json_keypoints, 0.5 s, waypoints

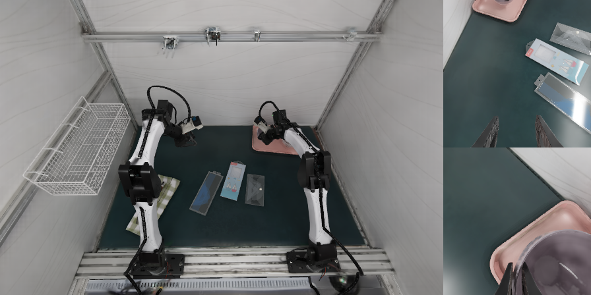R 598 -168 89, 49 41 -77, 72 -69 9, 9. L 459 180 225, 21 -61 -76, -96 -26 -6, 39. Camera -125 60 886, 63 -1 -77, -1 -100 0
{"right": {"points": [539.6, -217.5, 181.3, 587.8, -158.4, 87.6, 608.4, -178.1, 90.1]}, "left": {"points": [432.8, 253.3, 315.7, 430.2, 172.0, 222.7, 487.0, 187.2, 226.5]}}

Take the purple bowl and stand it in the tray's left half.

{"right": {"points": [545.4, -221.1, 153.7, 594.4, -167.0, 57.9, 608.5, -181.1, 59.2]}, "left": {"points": [432.8, 253.3, 315.7, 429.7, 171.8, 222.7, 487.5, 187.3, 226.5]}}
